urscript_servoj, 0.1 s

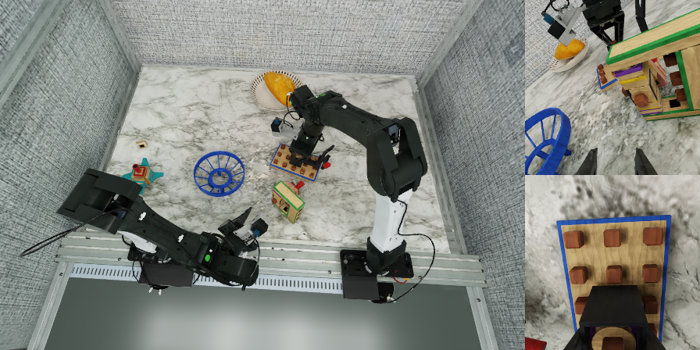R joints 31 114 87 -57 -8 -35, 326 -79 69, 2 16 -99, 92 -39 -5, 41. L joints -105 79 22 -1 -72 -28, 96 52 102, 88 -41 -26, -48 -73 -48, 27. Camera -173 11 865, 46 3 -89, 6 -100 0
servoj([0.5386, 1.9826, 1.5103, -0.9947, -0.1375, -0.6087]) # right
rq_move(143) # right
servoj([-1.8354, 1.3799, 0.3782, -0.0220, -1.2635, -0.4817]) # left
rq_move(180) # left

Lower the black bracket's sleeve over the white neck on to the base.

servoj([0.5433, 2.0016, 1.4929, -0.9862, -0.1250, -0.6052]) # right
rq_move(255) # right
